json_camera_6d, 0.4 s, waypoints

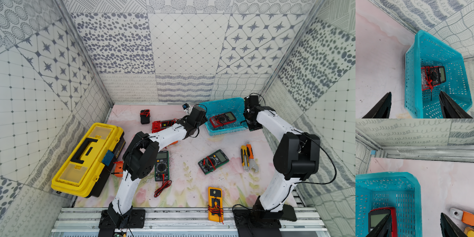R 456 25 836, 50 21 84, 19 92 -35, 66. L 128 -2 845, 33 -24 91, 75 -52 -41, 66. Camera 802, 1 -63 -78
{"right": {"position": [0.456, 0.025, 0.836], "rotation": [0.844, -0.329, -0.424, 0.185, 0.920, -0.346], "gripper": 0.066}, "left": {"position": [0.128, -0.002, 0.845], "rotation": [-0.572, -0.820, -0.002, 0.749, -0.521, -0.409], "gripper": 0.066}}

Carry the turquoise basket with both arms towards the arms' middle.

{"right": {"position": [0.462, 0.024, 0.826], "rotation": [0.829, -0.332, -0.450, 0.194, 0.925, -0.325], "gripper": 0.066}, "left": {"position": [0.143, 0.005, 0.856], "rotation": [-0.577, -0.817, 0.023, 0.745, -0.537, -0.396], "gripper": 0.066}}
